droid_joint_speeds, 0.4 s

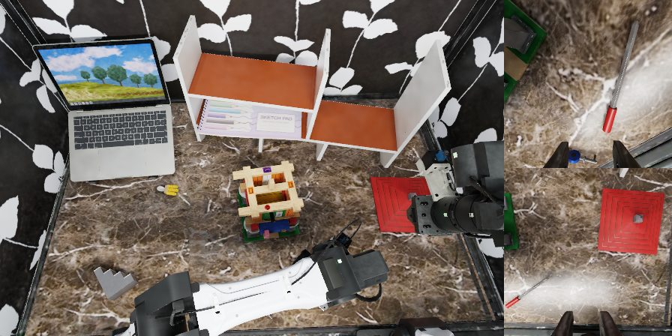R joints 1 66 78 -81 -1 1, 228 -296 249, 36 1 -93, 1 -100 0, 24. L joints -76 121 103 -70 -13 -32, 142 -89 102, 23 1 -97, -67 -72 -16, 38. Camera 22 40 818, 49 -2 -87, -3 -100 1

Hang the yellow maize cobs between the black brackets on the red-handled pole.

[0.01, 0.00, 0.00, 0.00, 0.00, 0.01, 0.74, 0.05, 0.18, 0.10, 0.03, 0.25, 0.26, 0.60]
